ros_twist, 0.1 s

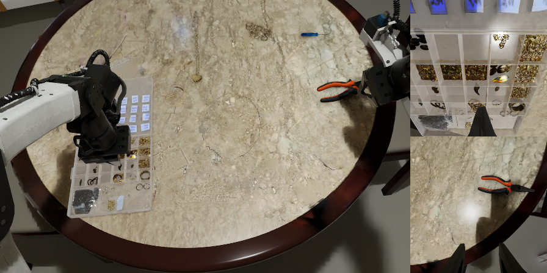R 441 -270 171, 42 20 -89, 40 -92 -2, 40. L 345 259 46, -2 0 -100, 13 -99 0, 0. Camera 10 -17 727, 50 10 -86, 5 -99 -9

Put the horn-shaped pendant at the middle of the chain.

right_twist: {linear: {x: -0.010, y: -0.015, z: -0.003}, angular: {x: 0.00, y: 0.00, z: 0.00}}
right_gripper: {position: 0.040}
left_twist: {linear: {x: 0.000, y: 0.000, z: 0.000}, angular: {x: 0.00, y: 0.00, z: 0.00}}
left_gripper: {position: 0.000}
